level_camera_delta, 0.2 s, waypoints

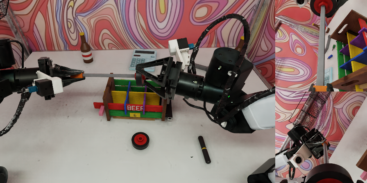R 7 276 362, -94 -5 34, 13 86 49, 73. L -166 294 390, 94 15 31, 0 91 -42, 14. Camera 495, -2 68 74, 100 3 0

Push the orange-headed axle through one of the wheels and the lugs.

R564513481498499499501 L504478495500501499486
